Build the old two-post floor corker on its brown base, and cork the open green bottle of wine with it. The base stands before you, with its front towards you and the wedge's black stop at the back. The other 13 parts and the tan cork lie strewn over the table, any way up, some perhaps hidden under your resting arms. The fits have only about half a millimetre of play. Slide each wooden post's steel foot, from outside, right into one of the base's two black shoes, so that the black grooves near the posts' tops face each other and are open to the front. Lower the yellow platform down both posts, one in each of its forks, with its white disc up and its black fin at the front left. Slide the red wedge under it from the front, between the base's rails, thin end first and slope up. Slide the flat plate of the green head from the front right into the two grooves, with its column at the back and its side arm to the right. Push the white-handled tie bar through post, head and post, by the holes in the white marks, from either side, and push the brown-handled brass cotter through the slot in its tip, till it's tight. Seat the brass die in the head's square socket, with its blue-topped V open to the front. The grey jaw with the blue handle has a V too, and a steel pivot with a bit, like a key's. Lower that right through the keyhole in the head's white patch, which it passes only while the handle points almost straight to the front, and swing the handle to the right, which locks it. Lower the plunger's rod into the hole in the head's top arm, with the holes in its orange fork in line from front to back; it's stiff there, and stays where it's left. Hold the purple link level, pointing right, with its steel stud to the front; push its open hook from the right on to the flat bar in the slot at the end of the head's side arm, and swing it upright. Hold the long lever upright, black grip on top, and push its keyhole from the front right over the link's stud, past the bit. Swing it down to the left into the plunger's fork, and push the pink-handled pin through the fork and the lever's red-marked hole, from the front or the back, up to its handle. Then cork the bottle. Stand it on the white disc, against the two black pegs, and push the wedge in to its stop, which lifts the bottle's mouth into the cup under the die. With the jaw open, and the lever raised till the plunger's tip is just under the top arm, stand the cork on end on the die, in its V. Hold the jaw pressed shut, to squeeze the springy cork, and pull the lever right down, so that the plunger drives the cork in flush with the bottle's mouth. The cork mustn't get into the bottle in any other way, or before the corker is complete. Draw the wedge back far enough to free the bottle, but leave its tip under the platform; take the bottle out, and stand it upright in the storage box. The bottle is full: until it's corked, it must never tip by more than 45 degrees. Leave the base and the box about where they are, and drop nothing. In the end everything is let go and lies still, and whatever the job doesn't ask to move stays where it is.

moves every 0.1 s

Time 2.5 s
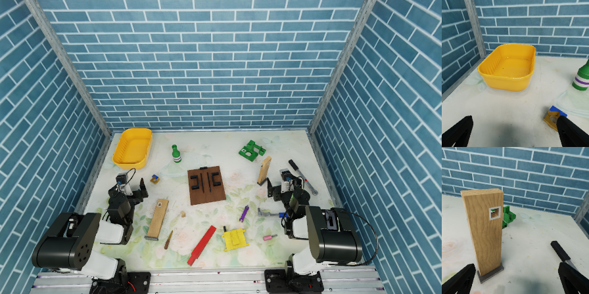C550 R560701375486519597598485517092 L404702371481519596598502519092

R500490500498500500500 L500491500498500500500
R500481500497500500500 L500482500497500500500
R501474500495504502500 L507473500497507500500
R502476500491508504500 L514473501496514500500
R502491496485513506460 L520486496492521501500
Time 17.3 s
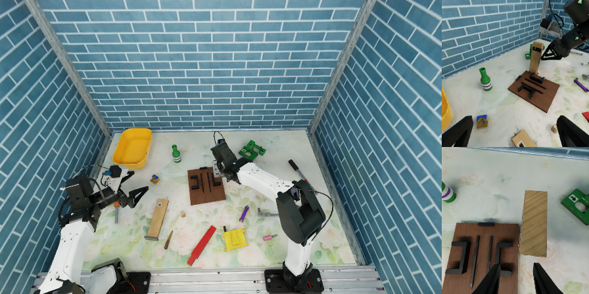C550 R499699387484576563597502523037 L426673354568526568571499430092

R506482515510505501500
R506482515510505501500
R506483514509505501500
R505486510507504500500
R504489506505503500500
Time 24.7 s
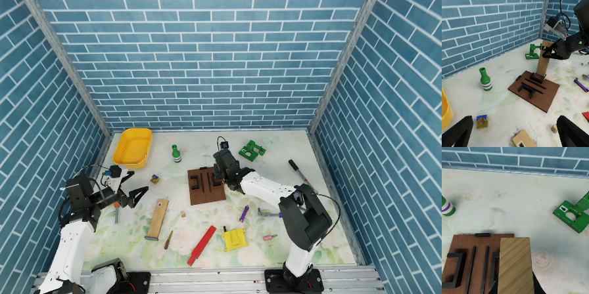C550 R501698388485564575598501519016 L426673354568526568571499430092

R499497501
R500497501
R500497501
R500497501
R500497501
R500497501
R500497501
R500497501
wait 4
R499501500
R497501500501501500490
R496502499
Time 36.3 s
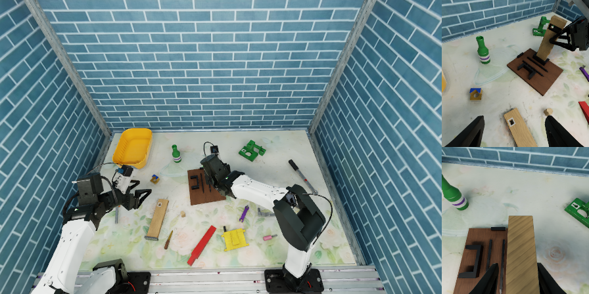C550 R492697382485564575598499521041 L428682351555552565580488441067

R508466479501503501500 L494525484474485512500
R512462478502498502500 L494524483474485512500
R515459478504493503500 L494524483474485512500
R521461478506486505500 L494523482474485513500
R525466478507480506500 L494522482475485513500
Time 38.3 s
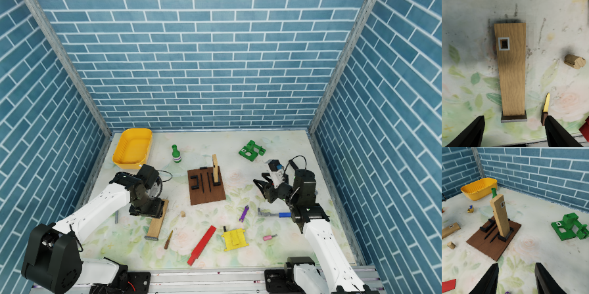C550 R533677358437535569575505566041 L433708335505600506599496485066

R504488491508493503500 L495521492496498505500
R503489492507494502500 L496518493497499504500
R502490493506494502500 L496515494497499504500
R501490494506495501500 L497514495497499504500
R501491495505496501500 L497513495497499504500
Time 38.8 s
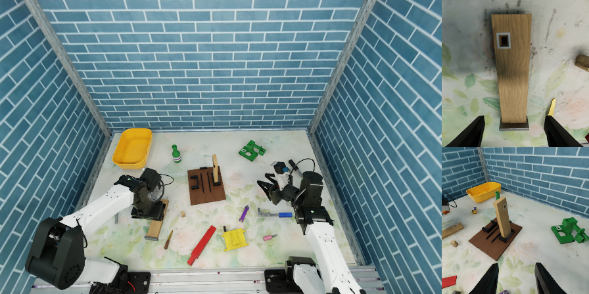C550 R536676356433531568572503569041 L433713335504600504599496487066

R502492494505496501500 L496514493497499504500
R503492495505497502500 L496513493497500504500
R501493496504497501500 L496510493497500504500
R499493496504497501500 L496507494497500504500
R498493497503497501500 L496505494497500504500
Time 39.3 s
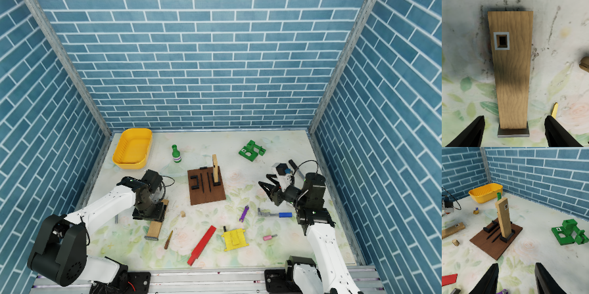C550 R537675355432529567571503571041 L433716335504600503599497487066

R499493498503498501500 L495504493497500504500
R499493498503498501500 L495504493497500504500
R499493499503499501500 L495504493497500504500
R499494499 L496504493497500504500
R499496499 L496503493498500503500
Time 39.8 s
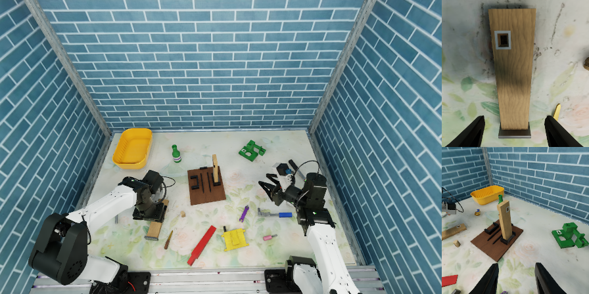C550 R537674355431527567570501572041 L432717334502600502599499487066

L497501495
L498500497
hold
hold
hold
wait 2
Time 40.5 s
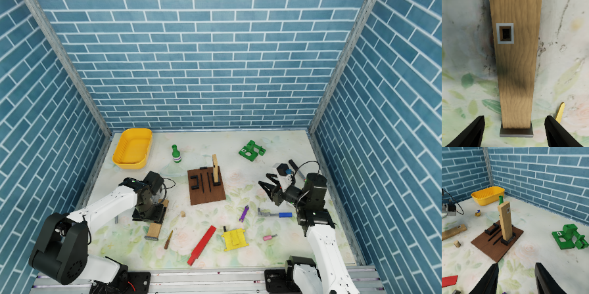C550 R536673355431526567570501572041 L432717333500600501599500487066

L502507502501500499500
L503513504502500499500
L504516505503500498500
L504516505
L504515506502500499500
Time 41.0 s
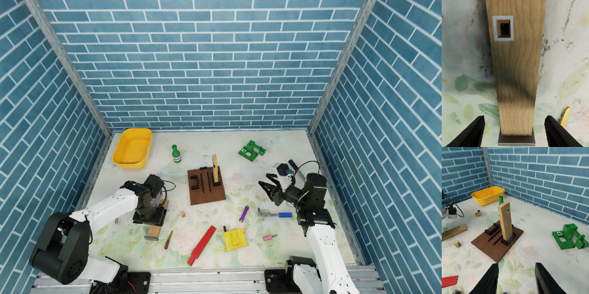C550 R536673355431526567570501572041 L431721332500600501599500487066

L503514505
L503513504
L502510504
L501510503500500499500
L501510502499500500500
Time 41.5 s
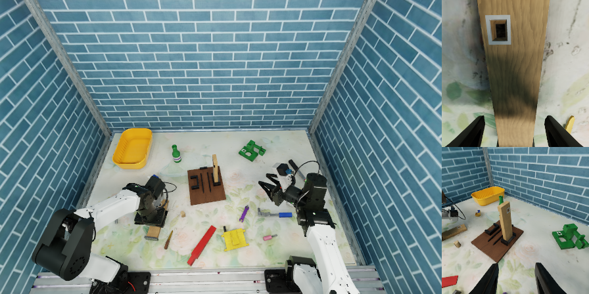C550 R536673355431526567570501572041 L432724333500600502599500487066

L500511500
L501509500
L501506501
L501504503
L501504502
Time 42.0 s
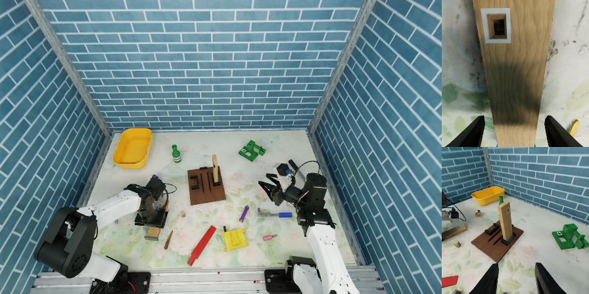C550 R536673355431526567570501572041 L432726332500600501599500487066

L501504502
L501504502
L501503501
L501502501
hold
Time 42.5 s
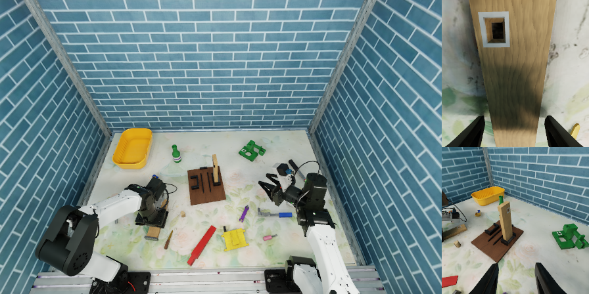C550 R536674355431526567570501572041 L432727333500600501599500487066

L500501500500500500460
L500500500500500500460
L500500499500500500460
L500500499500500500460
L500500499500500500460
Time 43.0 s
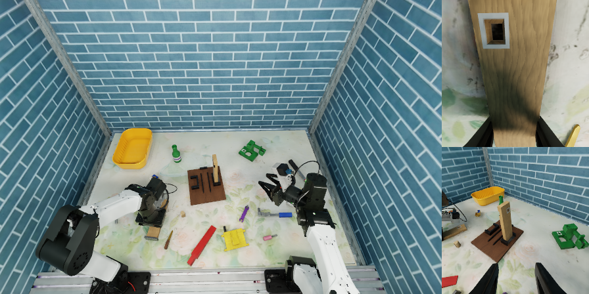C550 R537674355431526567570501572041 L432727333500600501599500487044

L500500499500500500460
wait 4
R485500499498501501500 L500494499
R470500498495503502500 L499489498499500500490
R465499498495504503500 L499485498
R467495500495508505500 L500476499
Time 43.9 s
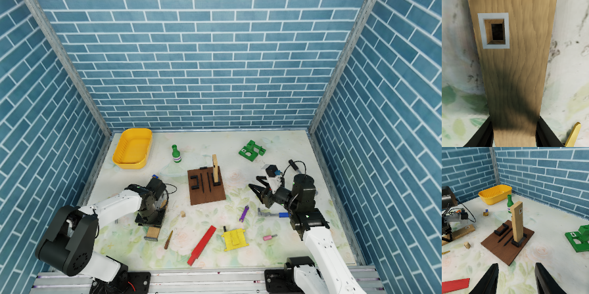C550 R526674352428529564568505574041 L431726332499600499599501487044

R471493502495511507500 L500466500500500500490
R474491502496511507500 L502464503
R473487500497512510506 L506464508506504497490
R473484499497514512506 L508466510509507496490
R473482497498513512500 L510468512511509495490
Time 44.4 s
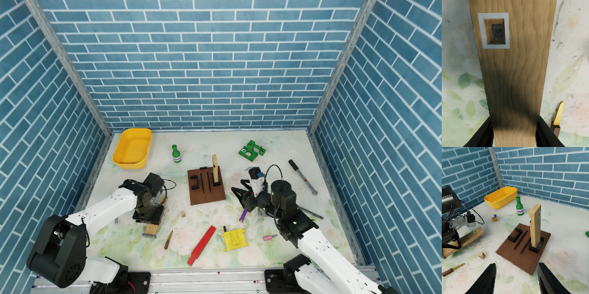C550 R510673347429528565570515570047 L432717333501600504599500484044

R474480496499512513500 L512470514514510495490
R475479496499511513500 L513473514515511494490
R470479494499509514500 L513475514516512494490
R479480498499508512500 L510480513513510495490
R478479498500507511500 L511482512513510496490
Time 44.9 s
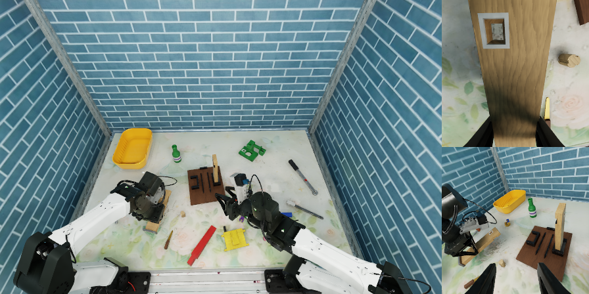C550 R497672341430526566571525566047 L436710335507598517597497474044

R474476496500505511500 L512483512514510496490
R464475491500503511500 L514481512516512495490
R471476493501503510500 L511481513515510495490
R472477494501503510500 L512480515515510494490
R470478492500503511500 L515479516516510494490
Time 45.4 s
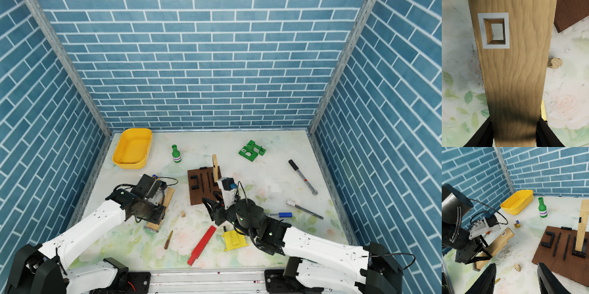C550 R486671335428524565569531565047 L438707336513595527593497464044

R461479488500501511500 L517478516518512493490
R470480492500501510500 L515479515516510494490
R473483509501502508500 L517476517518511492490
R473486522502503507500 L522473518521514491490
R475487521502503506500 L520475516519513491490
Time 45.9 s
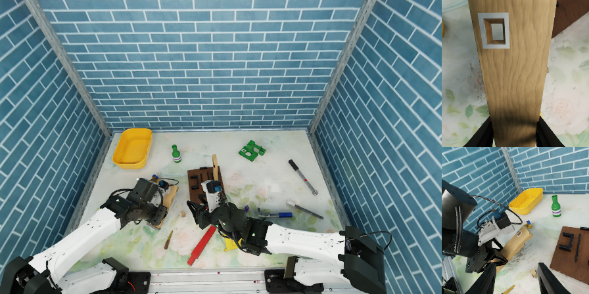C550 R473672334427524564568534565047 L442704337521590538588499453044

R484486514502502506500 L523471518521514490490
R493481506502500507500 L525467520523515489490
R495478505503500507500 L528464520527517488490
R495481504502500506500 L530460520529519487490
R495481503502500505500 L530456520530519487490
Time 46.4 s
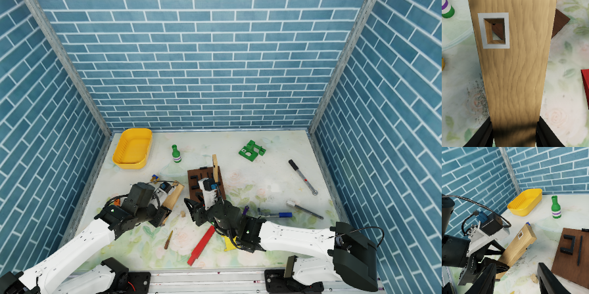C550 R472672336427523565568535564047 L447700339536579549580502440044

R495482503502500505500 L530453520531520488490
R496485502502500505500 L528452518532519488490
R498493501 L527452516532518488490
L522457514526514490490
L520456514525513491490
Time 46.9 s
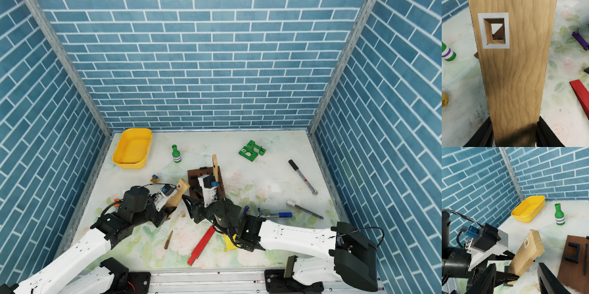C550 R470667337426518565566537565047 L453694341551564558568511428044

R500503500 L518456513525512491490
R500503500 L517457511525511491490
R500503500 L515460509522509492490
R500503500 L514459509521509492490
R500502500 L512459509521508492490
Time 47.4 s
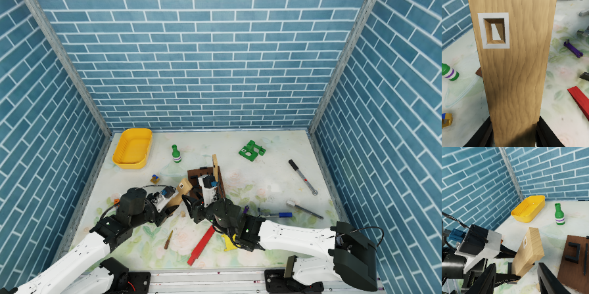C550 R470667337426518565566537565047 L456691341558555560562518424044

L512459508522509492490
L512459507523509492490
L511460508521507493490
L509462509518505493490
L508463509516504494490
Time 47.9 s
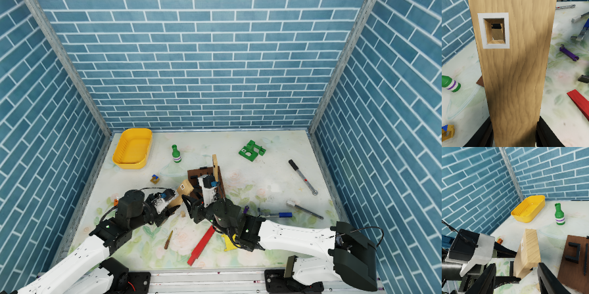C550 R470667337426518565566537565047 L457690341563549561558523422044

L508463509515504494490
L508463508515504494490
L508463508515504494490
L508464507514504494490
R500503500 L508466506512504494490
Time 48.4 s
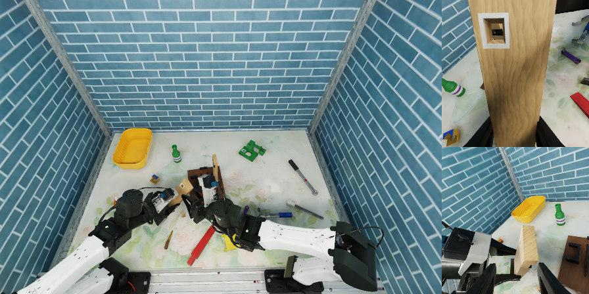C550 R470667337426517565566537565047 L458686342565544562557527422044

R500503500 L507472505509503494490
R500503500 L503483505505500496490
L499496504
L497503503
L497505502498497501490
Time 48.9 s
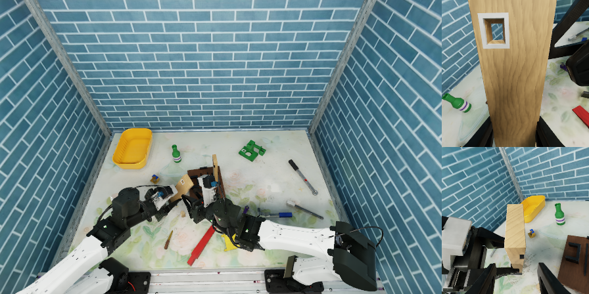C550 R470667337426518565566537565047 L460679343569535563555531423044

L497505502498498501490
L497505502498498501490
L497505501
L498505501
L499505500
L499504500
L499504499
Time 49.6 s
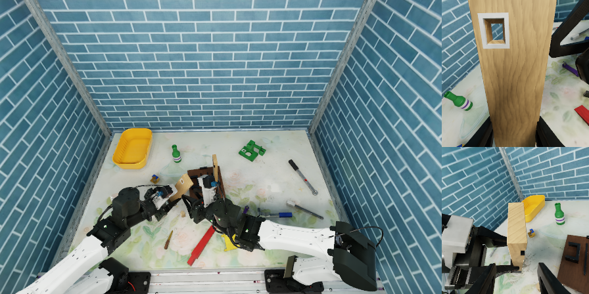C550 R470668337426518565566537565047 L459680344568536564556531423044

L500503499
L500503499
L500502499
hold
hold
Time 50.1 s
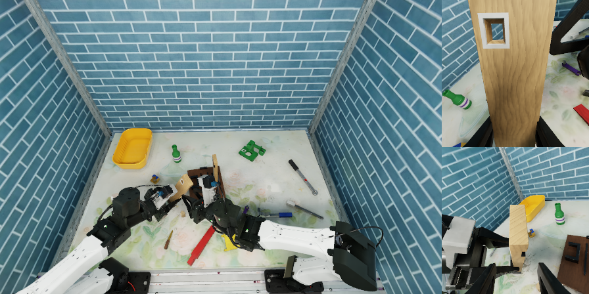C550 R470668337426518565566537565047 L459680343567537564557530423044

hold
hold
R497501504
R493502508499501500500
R490502510
R488496510
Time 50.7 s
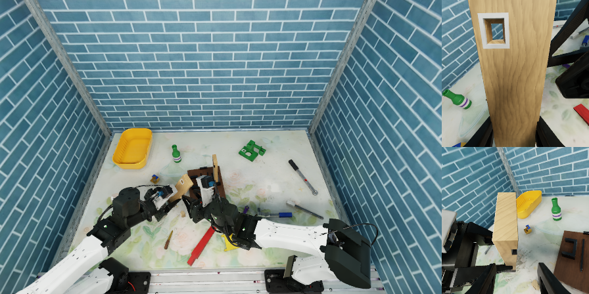C550 R469673339428523566569535563047 L459680343567537564557530423044

R488488509501500504500
R488484509502500505500
R488483508502500505500
R488483508502499505500
R491483506502499505500
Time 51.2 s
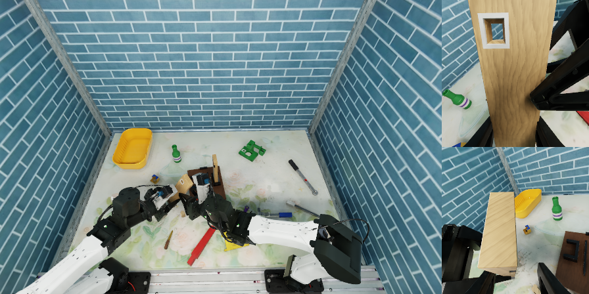C550 R466674342429524566570535563047 L459680343567537564557530423044

R491484506502500505500
R490485506502500505500
R491485505502500505500
R493484504502500505500
R495482503503500505500
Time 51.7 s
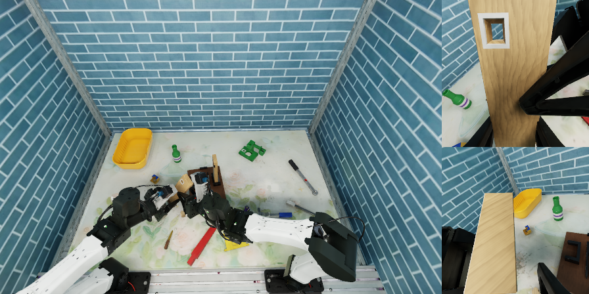C550 R465674343429524566570535562047 L459680343567537564557530423044

R495482502503500505500
R495482502503500505500
R495483502502500505500
R496485502502499505500
R497491501501499503500
R499497500
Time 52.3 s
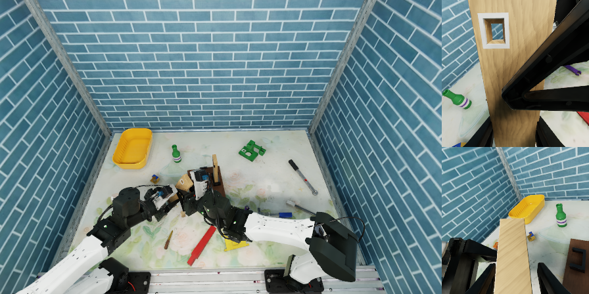C550 R464670344427520566568537563047 L459680343567537564557530423044

hold
hold
hold
R500501500500500500460
R500501500500500500460
R500501500500500500473
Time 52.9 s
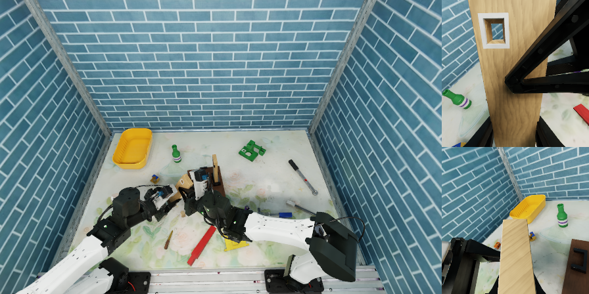C550 R463670344427519565567537564016 L459680343567537564557530423044

R500501500500501500485
R500501500500501500485
R500501500500500500485
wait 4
L500500500500500500514
L500500500500500500513
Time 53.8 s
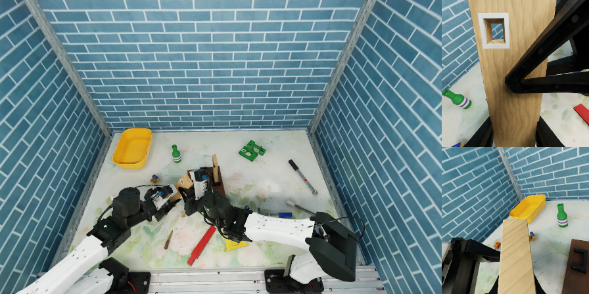C550 R463670344427520565567537564016 L459680343567537564557530423049

L500500500500500500512
R501497499
R502494499 L500503500
R502494499 L500503500
R502495499 L496501497
R501495499 L493499493
R501495499 L490498490
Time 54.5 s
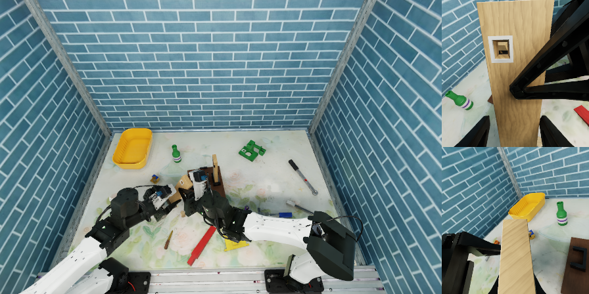C550 R463672344427521565568537564016 L458678343568535565557531424055

R501495499 L488498488
R502495500 L485499484497500502500
R501497500 L482499481497501502500
R502501504498504496490 L478490479496502501500
R504505509497508492490 L476481479495503500500
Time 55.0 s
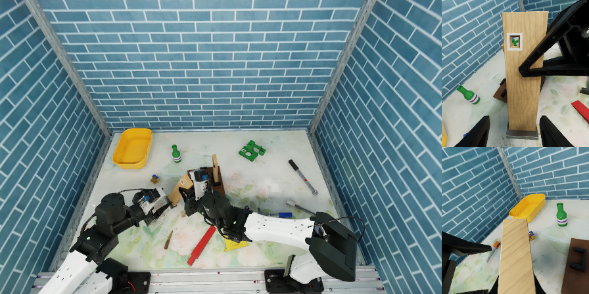C550 R464671344428521566569537563016 L451673338566532568560531426055

R504504509497508492490 L485485483495504500500
R498503520497511491490 L488496498492505496500
R492508529496513488490 L487507513488504492500
R490512529496513488490 L486508518489503492500
R493520529495513486490 L484503519491502490500
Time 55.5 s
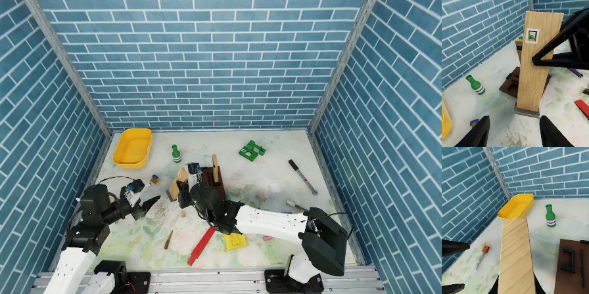C550 R461670350438529572578532554016 L441672342566535567565519426055

R498525529495514484490 L483497518496502489500
R498524532495515484490 L477494521497500489500
R498522534496515484490 L473496522498499488500
R500523533496515483490 L471497519498499488500
R501524532496515483490 L470497517499499488500
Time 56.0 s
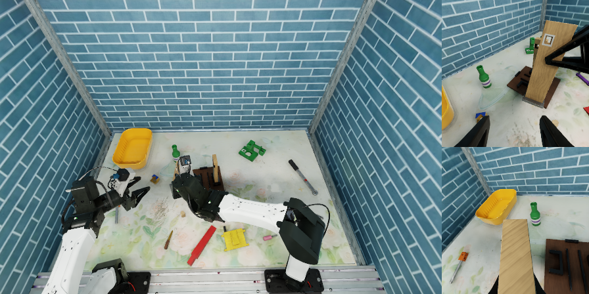C550 R457675361454540579589522541016 L428674352565531570572504431055

R501527536496516482490 L483496509500501491500
R501530539496517481490 L496492503502503494500
R502533540497517481490 L504491498502504496500
R505534536498516482490 L504493498501504497500
R509529524498512485490 L503496498500503498500
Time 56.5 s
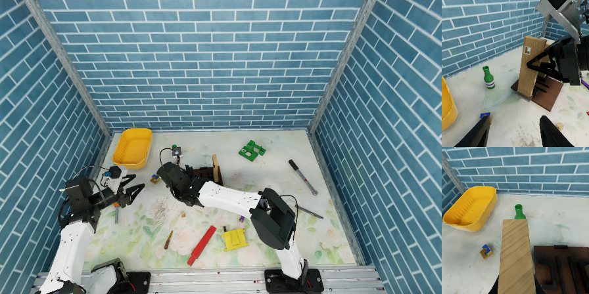C550 R454683375473548584596509526016 L425673354566527570573501431055

R510529516499509488490 L503496498500503498500
R510528512499507491490 L502498499
R508527512500506493490
R507524511500505494490
R507522509500505494490
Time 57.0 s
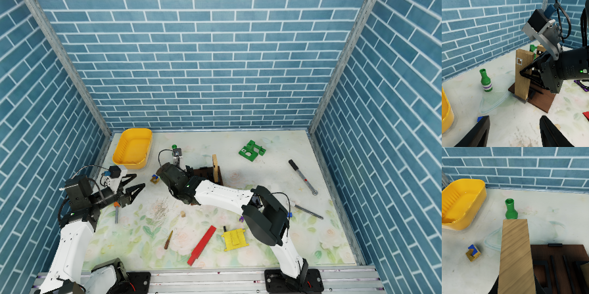C550 R455689378479550584598504522016 L426672354568525568571500429055

R508521507500504495490
R509523505500504494490
R510525505500504494490
R510526505500504494490
R510525505500504494490
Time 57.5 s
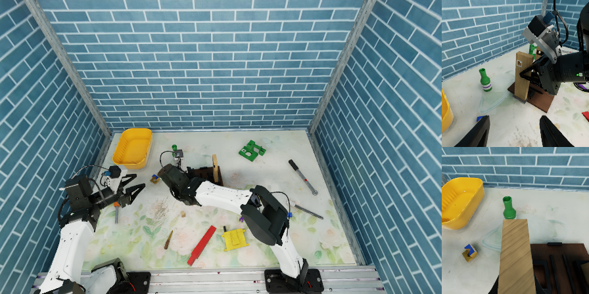C550 R456692378480550584598504521016 L426673354569525568571499429055

R509524505500504494490
R509521505500503494490
R507519504500503494490
R507518504500503494490
R507517504500503494490
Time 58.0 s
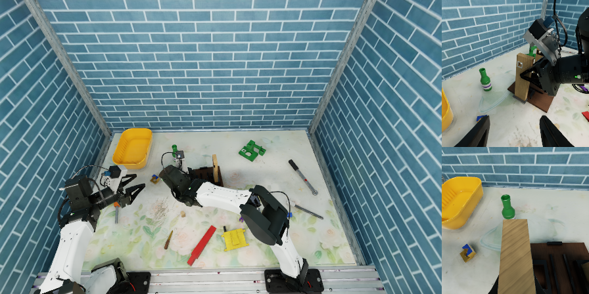C550 R457693379480550584598505521016 L426673354569526568571499429055

R507517504499503494490
R507518504499503493490
R507516503499503494490
R505511502499502495490
R504503500500501497490
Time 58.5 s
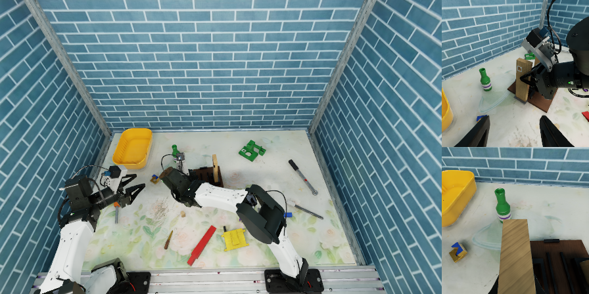C550 R458698380484551584598501518016 L426673354569526568571499429055

R502499500
hold
hold
hold
hold
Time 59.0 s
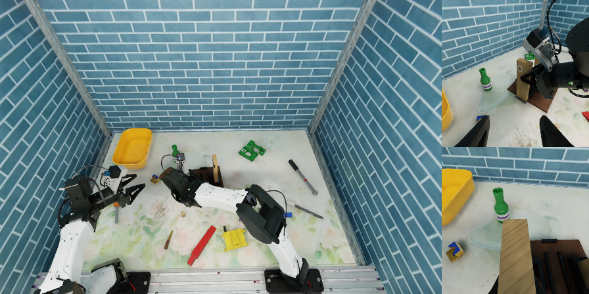C550 R459698380485551585598499518016 L426673354569526568571499429055

R499498500
R499498500
R499498500
R499498500
R499498500
R501498500
R502498501
R504499501
R505500501
R504500501
R502498500
R501497499
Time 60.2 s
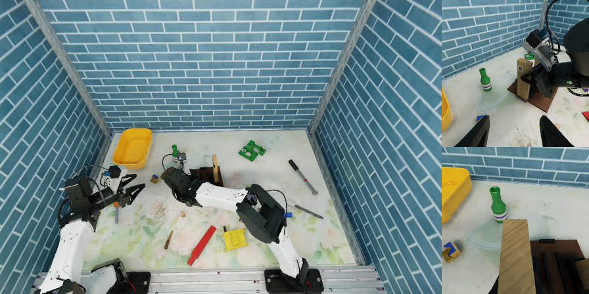C550 R460698380486551585598498517016 L426673354569526568571499429055

R501497499
R501497499
R501497498
R501497499
R500497499
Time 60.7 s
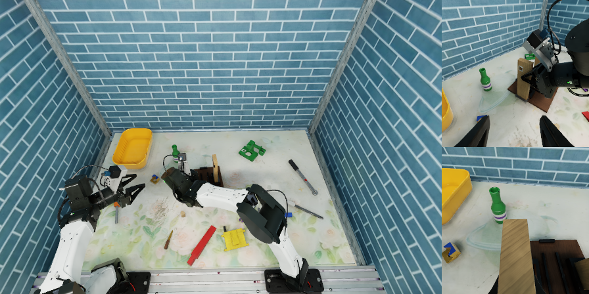C550 R460699380486551585598499517016 L426673354569526568571499429055

R500497499
R499497499
R499497499
R499498499
hold
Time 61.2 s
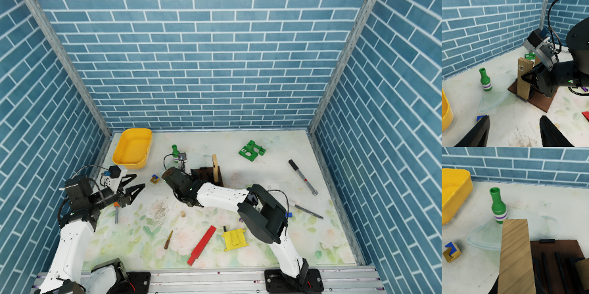C550 R460698380485551585598499518016 L426673354568526568571499429055

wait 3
R501499500
R503499501
R506500501
R509501501
R507501502
R505501502
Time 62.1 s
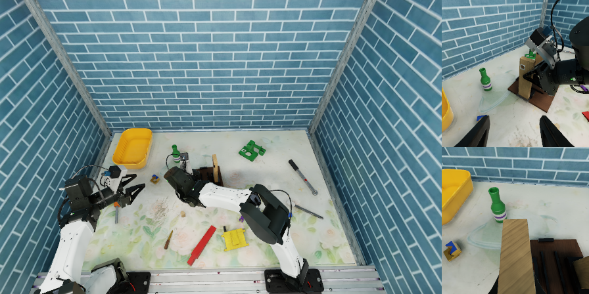C550 R462698380484551584598501519016 L426673354568526568571499429055

R504501502
R504501502
R504501502
R504501502
R504501502
R503501502
R503501502
hold
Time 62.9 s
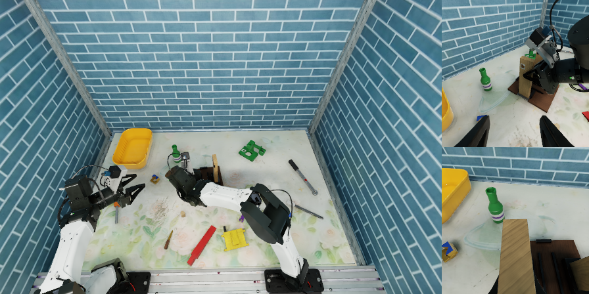C550 R463698381484551584598499519016 L426673354568526568571499429055

hold
hold
hold
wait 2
R501499500500501500509
R503500501
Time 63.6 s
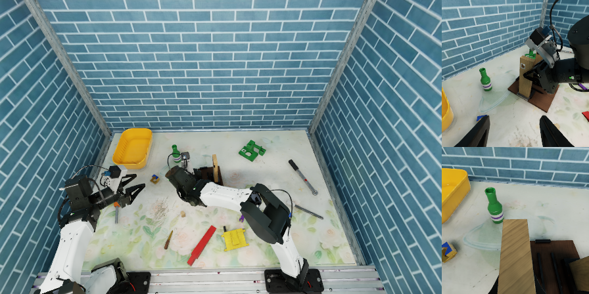C550 R463698381485551585598499518016 L426673354568526568571499429055

R506500501
R508500501
R506500499
R505500500
R505501500
